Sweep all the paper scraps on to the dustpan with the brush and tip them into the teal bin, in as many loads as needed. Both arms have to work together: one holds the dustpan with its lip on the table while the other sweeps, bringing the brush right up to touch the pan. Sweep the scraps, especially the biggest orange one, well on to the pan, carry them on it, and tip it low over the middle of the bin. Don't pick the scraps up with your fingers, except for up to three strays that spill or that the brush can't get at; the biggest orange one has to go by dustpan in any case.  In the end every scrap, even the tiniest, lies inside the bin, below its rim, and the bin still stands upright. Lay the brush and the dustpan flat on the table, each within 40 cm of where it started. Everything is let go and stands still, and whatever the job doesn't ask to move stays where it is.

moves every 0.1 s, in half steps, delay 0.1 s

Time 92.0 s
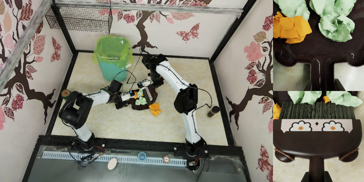C560 R533714385514599506467499595021 L487743367548586518532503405029

R504500496
R504498494
R514492495499502508490
R524484498497506514490
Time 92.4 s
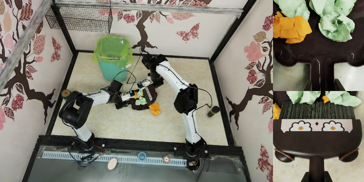C560 R534714385513599506468498595021 L486743367548586518532503405029

R542474497494512524490
R552464497492514533490
R572448491493522545490
R586434490493526553490
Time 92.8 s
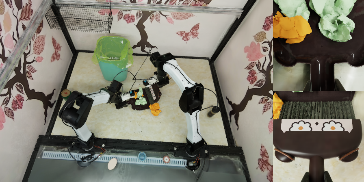C560 R547712386502600501480499598021 L486743367548586519532503405029

R597432484493526551490
R599436479493524547490
R589456458494514528490 L504494498500500498490
R578470443495506514490 L504490498502502494490
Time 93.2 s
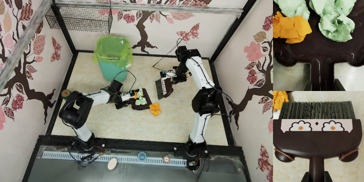C560 R567704387487599503497497600021 L486743367548586519532503405029

R554478440496498504490 L502476496499502488490
R537478451500496500490 L500464496499504480490
R520482467 L498426496498502472490
R512488475 L500388502500502464490
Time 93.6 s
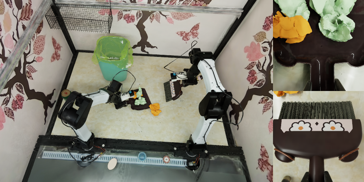C560 R577702379488599502498498600021 L482741367547586519535502406029

R499494488 L510346499500496464490
R487498493496498504490 L516316501498492466490
R484496495 L518296505500490472490
R486496495 L510296503501486478490
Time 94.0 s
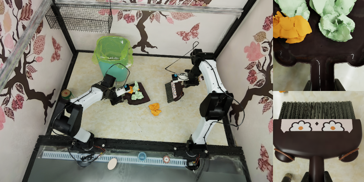C560 R577703379489599501498498600021 L480721370549583525540503408029

R488496495 L508306497497486480490
R488496495 L504314494495486480490
R488496495 L506328498495488480490
R488496495 L510340501495490480490
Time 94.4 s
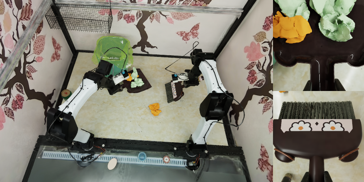C560 R577703379489599501498499600021 L478693373549581531548505412029

R488496495 L514368503497492482490
R488496497 L516390503497494482490
R490496499 L521412491499500480490
R492498499 L527420484503506478490
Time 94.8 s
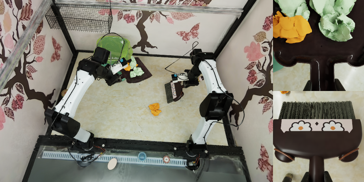C560 R576702378488599501497499600021 L478677375548581534552506415029

R496502500 L527438484505508478490
R498504500 L529450490505508478490
L530456494505508478490
L532456496507508478490
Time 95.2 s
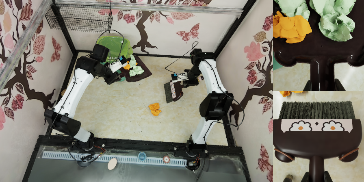C560 R576702378486599500497499600021 L477675374547582533552505415029

L532454498507508478490
L532454500509508477490
L530458500507508478490
L528470498505508482490
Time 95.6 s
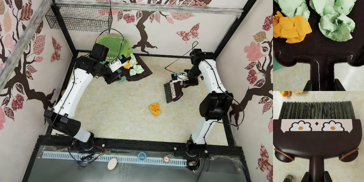C560 R576702378486599500497499600021 L478672374550580534552505414029

L522478497503506486490
L516482497503504490490
L508488499501502492490
L504492498
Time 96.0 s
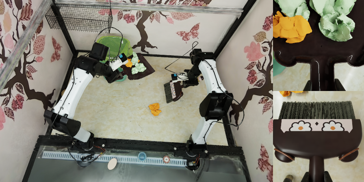C560 R576702378486599500497500600021 L481670374555576534550502413029

L502494498
L500496498
L498498498
L496498498
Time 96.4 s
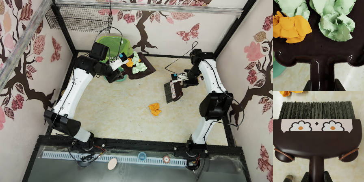C560 R576702378486599500497500600021 L481670374556576534550501413029

L498498498
hold
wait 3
R497498492502508496490 L491502519500488504490
R495498482503514492490 L484502535502476504490
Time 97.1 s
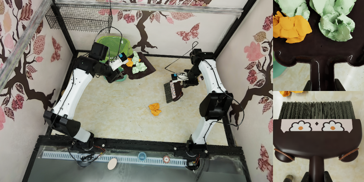C560 R576702378486599500498500600021 L481669374556575534550502414029

R493492450503526486490 L472504562500456506490
R497476422507534480490 L461510583496440506490
R498458386508538473490 L453514607493422509490
R499456364506540468490 L444524624491408509490
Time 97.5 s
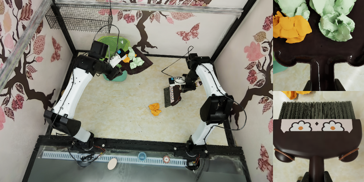C560 R573702364495600498512502599021 L477668384543577547572503430029

R497466372504534468490 L442532620484404507490
R496478384500526470490 L445536606480408505490
R503486420498518476490 L471526580473424488490
R504490444499512482490 L495522552464436472490
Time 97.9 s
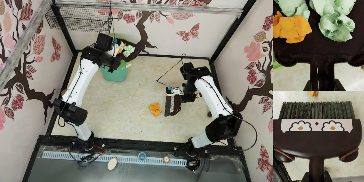C560 R569699348505600498520500598021 L473669400526579555591499459029

R510492469501508488490 L512516531461448454490
R511494479503504492490 L523512518458454445490
R509492489502502496490 L525512516458456441490
R506492496502500500490 L526508522460456439490
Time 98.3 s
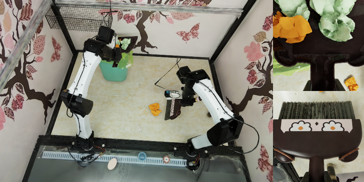C560 R569699345508600497523501597021 L475667406535578552593466487029

R506492498 L524506532464456438490
R506492498 L523502543466456438490
R504492498 L517500551468454438490
R504492496 L516498557470454438490
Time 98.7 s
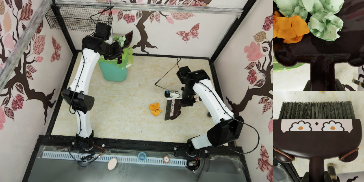C560 R569699345508600497523501597021 L477665410547573550579440513029

R504492496 L508500554468456438490
R504492498 L504498554468456438490
R504492498 L495502552464458440490
R504492498 L491508551462460442490
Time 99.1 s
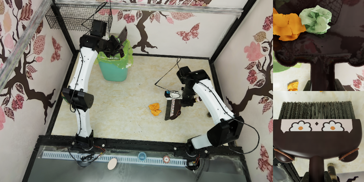C560 R569699345508600497523501597021 L477661415556564553555424534029

R502494500 L487524543461466451490
R502496500 L484532537463472458490
L488536529472482472490
L489536523479488481490
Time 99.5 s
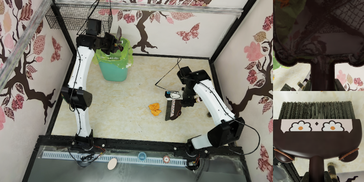C560 R569698344508600498522500597021 L474661418561559553531421552029

L493536518487496493490
L495536514490498499490
L498534506499506512490
L502534500506510524490
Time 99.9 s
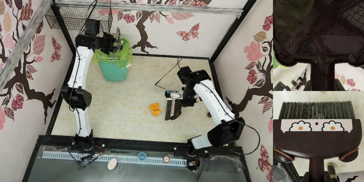C560 R569698344508600498523500597021 L473662419561558553529421553029

L505540490513522541490
L507544480518528555490
L509538457529542570490
L506538441534550584490
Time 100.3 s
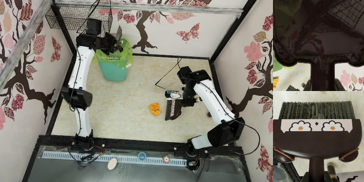C560 R569698344508600498523500597021 L475661416557563553548422540029

L493546420536558594490
L481542401537562600490
L477534389542570595490
L479528391546576591490
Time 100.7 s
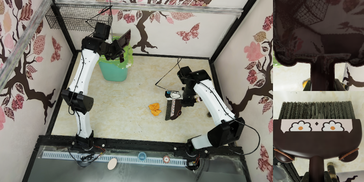C560 R569698344508600498522500597021 L478664403545574550583445506029

L478532403547588573490
L480534415548598557490
L479536425547610539490
L479536431546616525490
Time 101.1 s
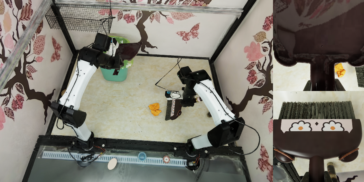C560 R569698344508600498522500597021 L476667384548576544584476451029

L479538431539620517490
L483542423535622514490
L487560425525618512490
L485580425515614513490
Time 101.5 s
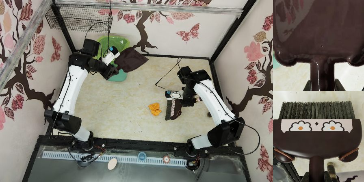C560 R569698344508600498522500597021 L473670377560573532554492416029

L490598437509604517490
L495616450501594520490
L508648465496582526490
L519668479496572528490
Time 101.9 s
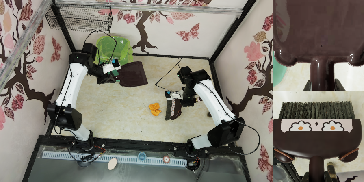C560 R569698344508600498522500597021 L472682372562578510512503401029

L527684482496564524490
L529690488497560518490
L523688490495552512490
L525686490494548506490
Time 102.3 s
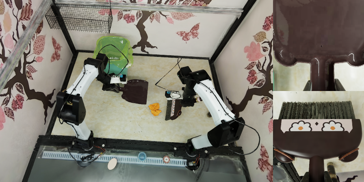C560 R569698344508600498522500597021 L478709369555583491481502402029

L515676485493536509490
L507666480491526513490
L496636474489514517490
L490614469487506517490
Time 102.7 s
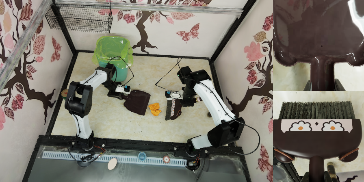C560 R569698344508600498522500597021 L482732369551585483468501405029

L489580491497500512490
L489558511505498508490
L488542507500496506490
L487538491492498507490
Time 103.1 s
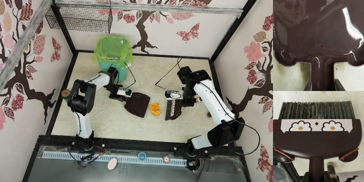C560 R569698344508600498522500597021 L482738374550586491467509406029

L486538473485498509490
L484538463481498509490
L483538461479498509490
L483538459479498509490
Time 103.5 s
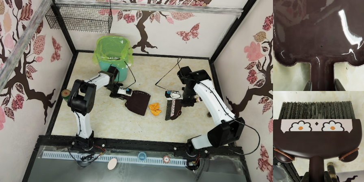C560 R569698344508600498522500597021 L482738374550587492467510406029

L486534463481500509490
L488520473486500507490
L493508484492500503490
L493504488
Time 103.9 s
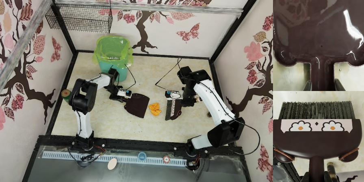C560 R569698344508600498522500597021 L481742371547587487468503405029

L495504492
L498502496
L498502496
L498502496
L498502496
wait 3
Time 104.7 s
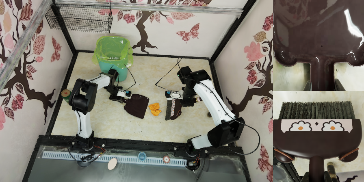C560 R569698344508600498522500597021 L481742370547587486468502405029

hold
hold
R497516508499508492490
R493530515499514484490
R483554511496518470490
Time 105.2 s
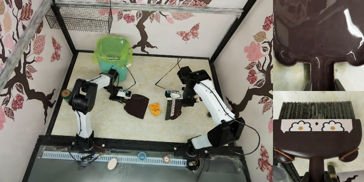C560 R569699345512599499526498597021 L481742370547587486467502405029

R470574506489520461490
R466582498485518459490
R468578494485516461490
R450554503491514485490
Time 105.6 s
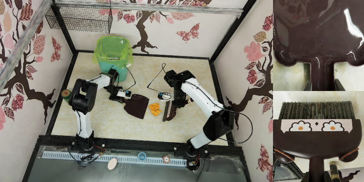C560 R561709346527596491530500595021 L481742370547587486467502405029

R429534511496510504490
R409520522501508518490
R392514529504506526490
R390516527504504526490
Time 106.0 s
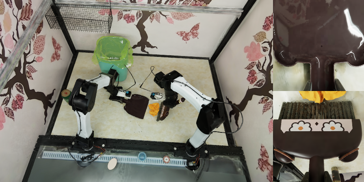C560 R548711350520598494532499595021 L481742370547587486467502405029

R393520523502502524490
R399518523501502522490
R403518522501502520490
R413518520501502518490
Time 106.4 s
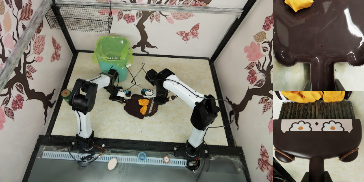C560 R534712355509600498532499595021 L481742370547587486467502405029

R421520517499502516490
R439524512497500510490
R451528509496500506490
R468526500
